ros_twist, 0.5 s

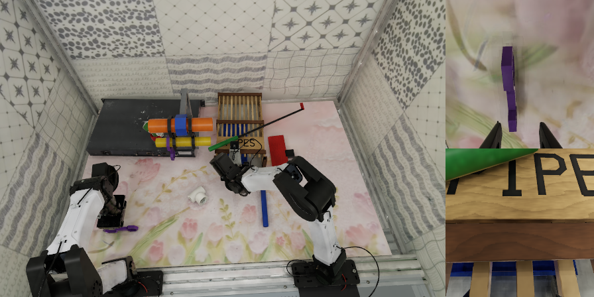R 401 -53 20, 74 -9 -66, -10 -99 3, 61. L 181 347 79, 2 9 -100, 100 -1 2, 36. Camera -138 5 928, 57 -1 -82, -5 -100 -2

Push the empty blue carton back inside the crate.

right_twist: {linear: {x: -0.001, y: 0.001, z: -0.001}, angular: {x: 0.01, y: 0.00, z: 0.00}}
right_gripper: {position: 0.062}
left_twist: {linear: {x: 0.000, y: -0.001, z: -0.001}, angular: {x: -0.01, y: 0.00, z: 0.00}}
left_gripper: {position: 0.036}
